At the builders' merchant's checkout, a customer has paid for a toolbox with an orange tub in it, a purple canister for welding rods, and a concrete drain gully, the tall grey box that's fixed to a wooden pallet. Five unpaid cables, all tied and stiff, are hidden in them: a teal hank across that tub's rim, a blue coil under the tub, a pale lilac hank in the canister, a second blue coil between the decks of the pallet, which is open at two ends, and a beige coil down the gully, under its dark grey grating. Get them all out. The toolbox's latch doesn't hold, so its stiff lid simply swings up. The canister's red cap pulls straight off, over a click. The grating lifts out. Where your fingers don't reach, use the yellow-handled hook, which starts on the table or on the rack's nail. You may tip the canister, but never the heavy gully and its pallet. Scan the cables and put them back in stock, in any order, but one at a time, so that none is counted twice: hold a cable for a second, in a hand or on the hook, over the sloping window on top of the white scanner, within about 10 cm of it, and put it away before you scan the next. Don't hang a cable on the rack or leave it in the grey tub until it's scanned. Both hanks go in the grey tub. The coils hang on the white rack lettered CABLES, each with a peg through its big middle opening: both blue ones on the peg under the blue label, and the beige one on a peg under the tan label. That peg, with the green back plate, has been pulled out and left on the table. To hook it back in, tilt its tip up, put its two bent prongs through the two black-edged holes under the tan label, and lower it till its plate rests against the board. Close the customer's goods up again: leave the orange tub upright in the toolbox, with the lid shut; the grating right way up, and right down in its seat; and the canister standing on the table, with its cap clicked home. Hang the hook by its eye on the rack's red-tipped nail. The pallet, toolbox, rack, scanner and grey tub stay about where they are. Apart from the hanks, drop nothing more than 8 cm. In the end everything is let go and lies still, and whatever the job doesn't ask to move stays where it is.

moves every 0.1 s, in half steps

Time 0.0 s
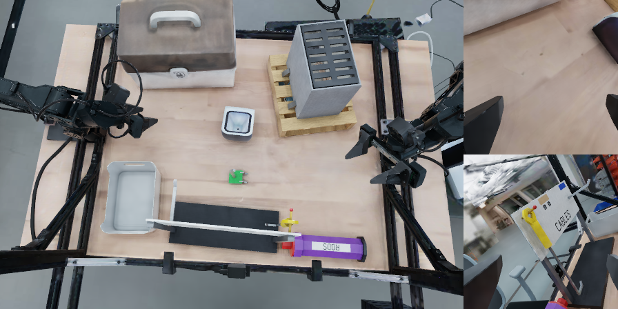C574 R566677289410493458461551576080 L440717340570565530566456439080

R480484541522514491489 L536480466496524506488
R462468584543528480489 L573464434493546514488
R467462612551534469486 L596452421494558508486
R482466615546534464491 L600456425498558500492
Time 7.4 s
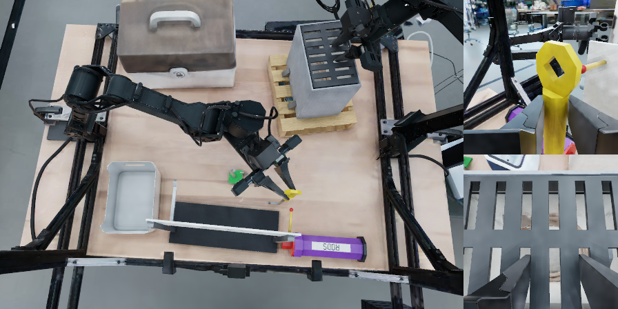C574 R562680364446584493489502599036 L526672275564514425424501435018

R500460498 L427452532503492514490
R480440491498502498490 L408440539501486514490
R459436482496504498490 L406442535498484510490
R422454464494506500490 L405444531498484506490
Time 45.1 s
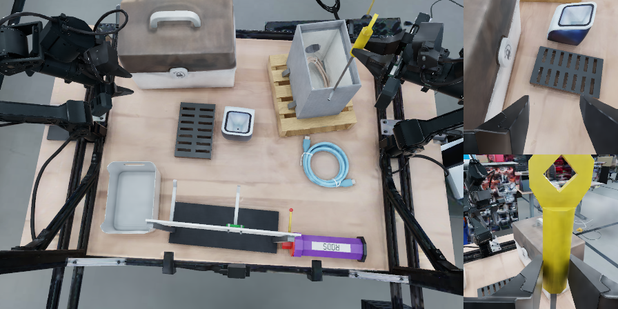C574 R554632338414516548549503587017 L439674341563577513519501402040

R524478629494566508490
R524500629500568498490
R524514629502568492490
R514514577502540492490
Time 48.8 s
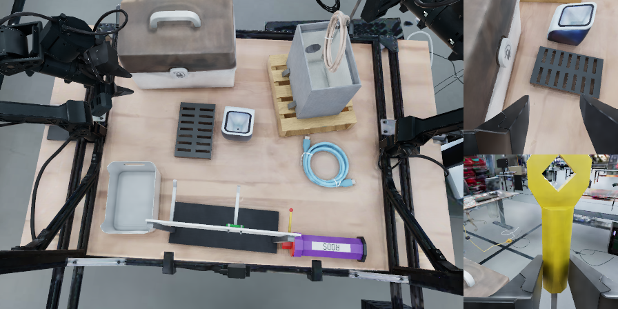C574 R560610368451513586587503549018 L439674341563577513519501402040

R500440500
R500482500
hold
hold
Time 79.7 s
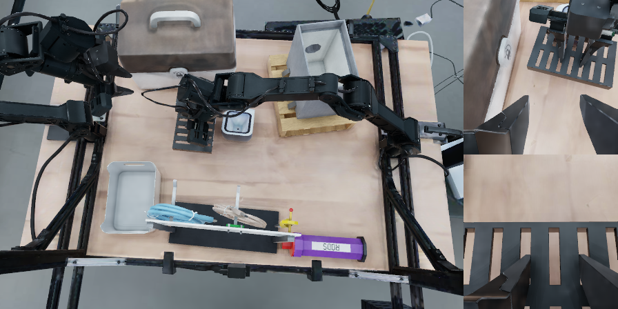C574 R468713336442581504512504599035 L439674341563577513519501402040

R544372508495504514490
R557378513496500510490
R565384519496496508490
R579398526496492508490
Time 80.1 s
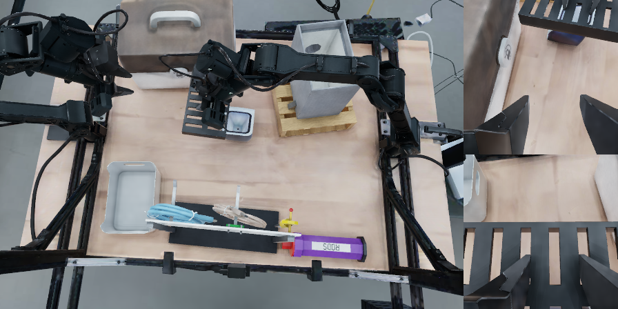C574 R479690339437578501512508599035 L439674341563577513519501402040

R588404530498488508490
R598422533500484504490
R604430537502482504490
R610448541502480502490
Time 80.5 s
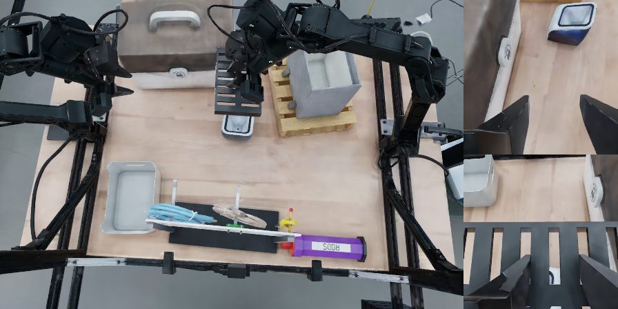C574 R499675346435576494501508600035 L439674341563577513519501402040

R616458542502478502490
R620468540504480502490
R620474540506482500490
R622482540508488496490
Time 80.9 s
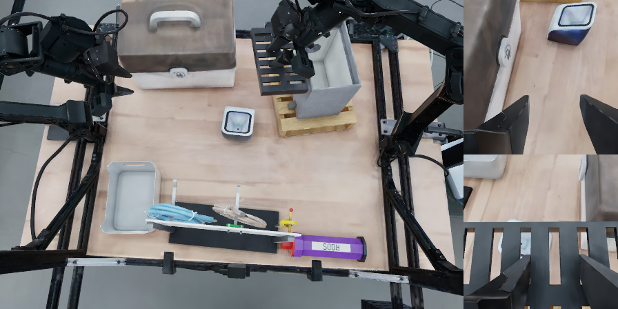C574 R523669355437577488488506599035 L439674341563577513519501402040

R624486536508492494490
R626488534508500490490
R626490530507506486490
R591514520507506488490
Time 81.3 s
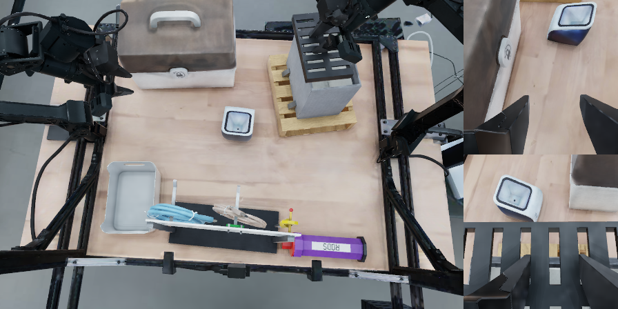C574 R547668362443582491489503599035 L439674341563577513519501402040

R559538511506506492490
R522530505
R508506502
R500494500
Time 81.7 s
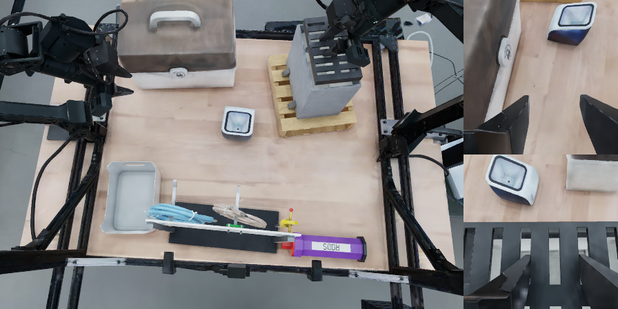C574 R552673363446584493491502600035 L439674341563577513519501402040

R500494500
R500494500
R498494500
R498496500
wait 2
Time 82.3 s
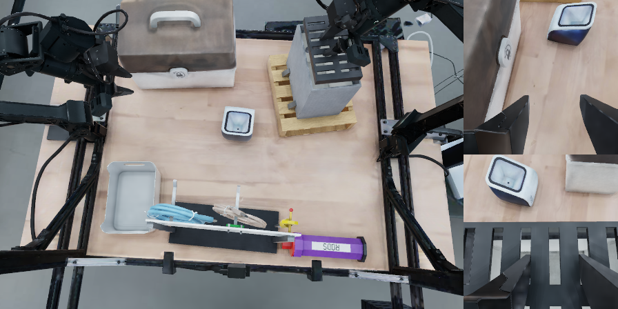C574 R552672363445584494491501600035 L439674341563577513519501402040

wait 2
R502504500
R502508498
R502508498500498500490
R502510500
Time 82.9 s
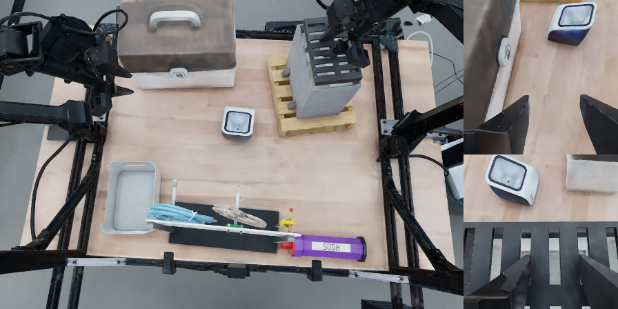C574 R552673363445584494491502600035 L439674341563577513519501402040

R502510500
R500508500
R500508500
R500510500
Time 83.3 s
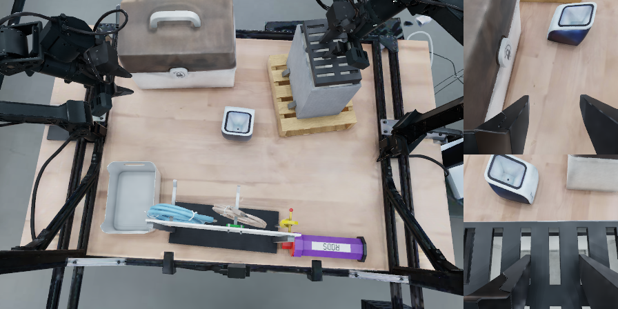C574 R553675363445584494490501600035 L439674341563577513519501402040

R500510500
R500510500
R500510498
R500512500
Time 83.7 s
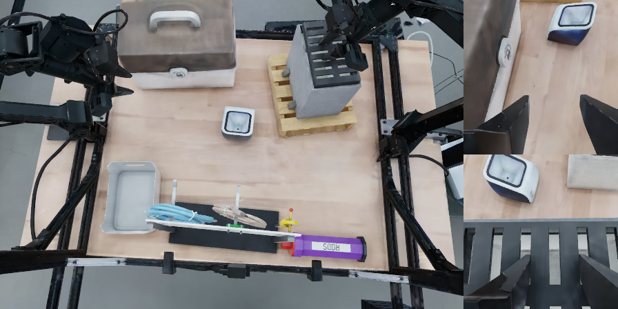C574 R553676363445584493490501600035 L439674341563577513519501402040

R500508500
R500508500
R500508500
R500512500
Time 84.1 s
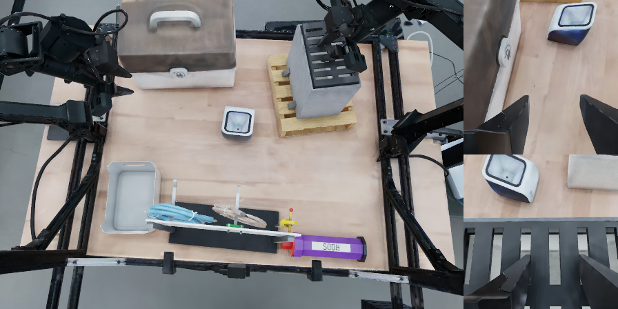C574 R552678363445583493490501599035 L439674341563577513519501402040

R502510500
R502510500
R500510500
R500508500
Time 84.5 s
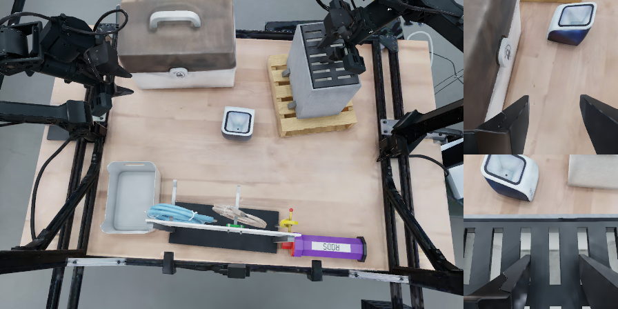C574 R553680363445583494490501599036 L439674341563577513519501402040

R500504500
hold
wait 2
R500502500500498500514
hold
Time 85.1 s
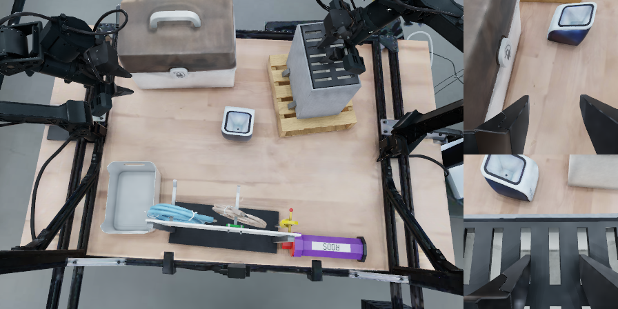C574 R553680363445583493490501599037 L439674341563577513519501402040

hold
R502500500498500500496
hold
hold
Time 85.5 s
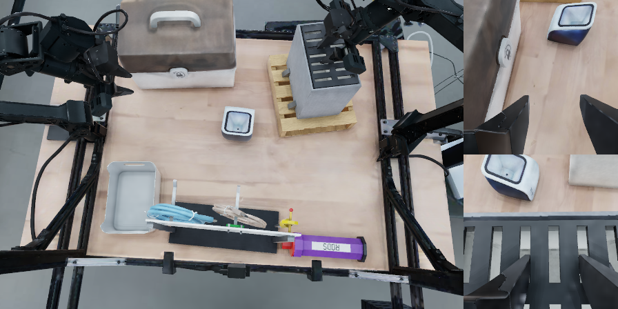C574 R553680363445583493490502599036 L439674341563577513519501402040

hold
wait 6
R506490500
R512482501
R516476503
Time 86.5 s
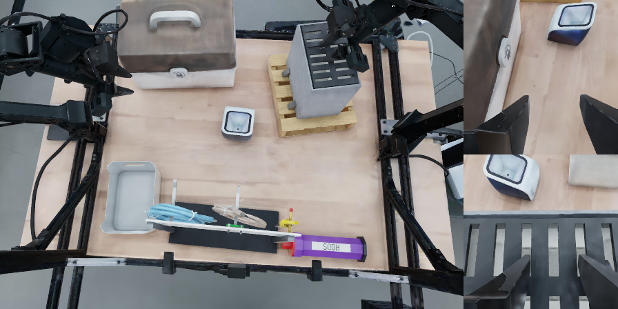C574 R554678363445583493490502599036 L439674341563577513519501402040

R516474503
R510484500
R504496500
hold
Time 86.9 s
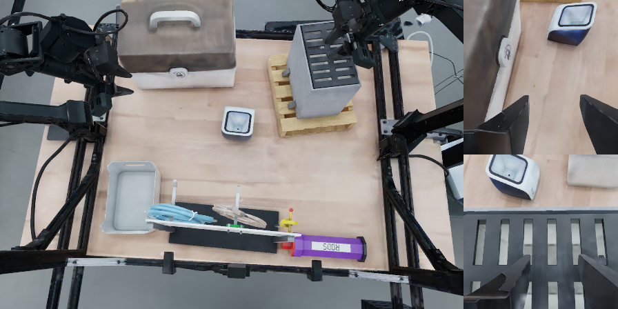C574 R556675363445583493490502599036 L439674341563577513519501402040

hold
R508482468494508494500 L518490541518500505500
R519462435489516489500 L536480580539500510500
R515470397485520483513 L545474602549504514510
R510494375483520479513 L545476602547506516510
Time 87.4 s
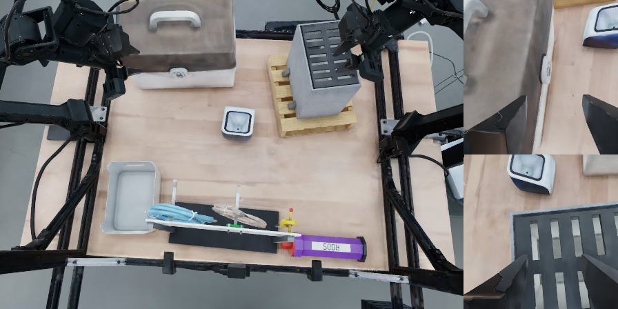C574 R559670348452587491499510600044 L445671355558575531517526405046

R510508367485516479509 L545474602543506516506
R518510367487512479500 L545474600541508518500
R516512367491506480514 L543470602541510516500
R512514369493502482514 L543470600539510518500
